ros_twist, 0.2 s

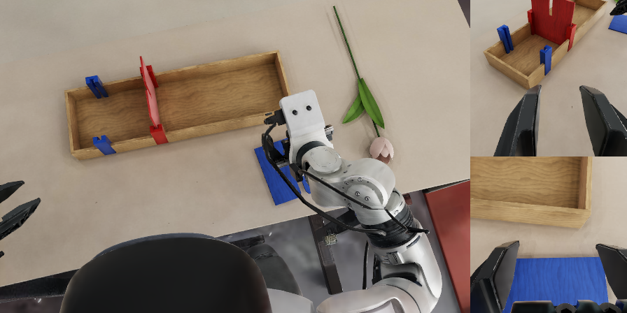R 292 -147 40, 65 14 -75, 20 -98 -1, 66. L 220 238 124, 59 -71 -39, -77 -64 1, 31. Camera 70 -32 682, 28 -4 -96, -14 -99 0

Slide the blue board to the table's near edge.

right_twist: {linear: {x: 0.007, y: 0.001, z: -0.029}, angular: {x: -0.07, y: 0.13, z: 0.00}}
right_gripper: {position: 0.065}
left_twist: {linear: {x: 0.001, y: -0.002, z: -0.003}, angular: {x: 0.00, y: 0.00, z: 0.00}}
left_gripper: {position: 0.032}
